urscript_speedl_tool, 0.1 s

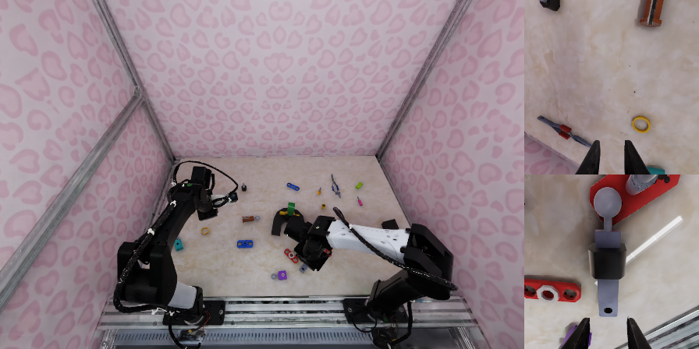R 155 813 281, -2 100 -1, 74 0 -68, 31. L -207 735 460, 3 93 35, 28 33 -90, 22. Camera 872, -1 75 66, 100 1 0

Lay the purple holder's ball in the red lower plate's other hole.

speedl(in_tool([0.086, -0.024, -0.046, 0.15, 0.09, -0.03]), a=5) # right
rq_move(170) # right
speedl(in_tool([0.083, 0.057, 0.020, 0.01, 0.20, -0.03]), a=5) # left
rq_move(127) # left
